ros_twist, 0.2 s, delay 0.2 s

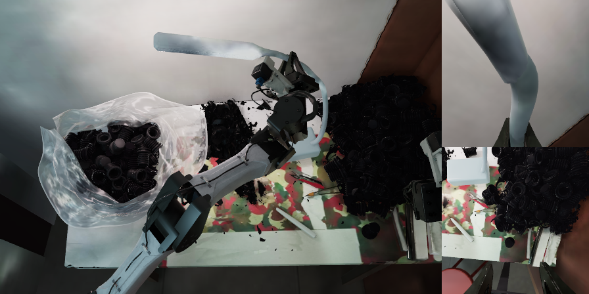R 227 -338 258, 51 7 -86, 15 -99 1, 51. L 540 -113 295, 98 -2 22, -17 -68 72, 13. Camera -24 1 889, 49 6 -87, 2 -100 -6

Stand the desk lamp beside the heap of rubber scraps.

right_twist: {linear: {x: 0.000, y: 0.000, z: 0.000}, angular: {x: 0.00, y: 0.00, z: 0.00}}
right_gripper: {position: 0.052}
left_twist: {linear: {x: -0.001, y: -0.001, z: -0.023}, angular: {x: 0.00, y: 0.00, z: 0.00}}
left_gripper: {position: 0.000}
